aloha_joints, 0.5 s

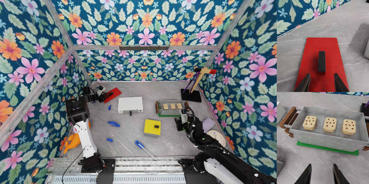R joints 20 48 14 1 6 5, 272 -228 105, 80 17 -57, 21 -98 0, 36. L joints 21 140 95 -10 61 50, 546 360 39, 57 -71 -42, -78 -63 1, 43. Camera -44 63 804, 63 0 -77, 0 -100 0
[0.361, 2.438, 1.658, -0.168, 1.060, 0.878, 0.46, 0.348, 0.846, 0.250, 0.014, 0.109, 0.085, 0.39]

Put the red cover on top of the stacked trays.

[0.309, 2.478, 1.680, -0.073, 1.013, 0.793, 0.46, 0.348, 0.846, 0.250, 0.014, 0.109, 0.085, 0.39]
